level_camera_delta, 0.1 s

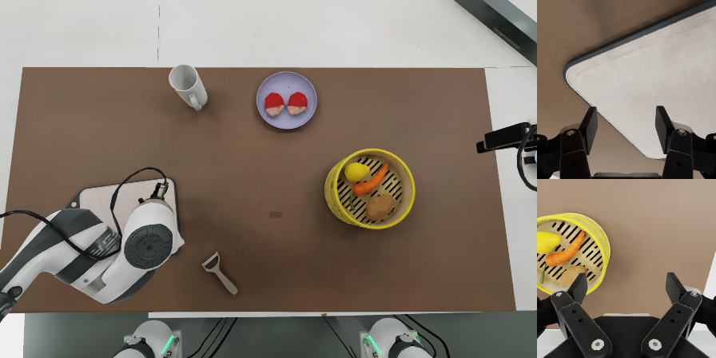R 450 439 113, 1 100 -1, 100 -1 2, 88. L -329 679 12, -42 88 22, -33 7 -94, 56. Camera 746, 0 99 12, 100 0 0

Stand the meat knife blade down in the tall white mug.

L423494430496472496499
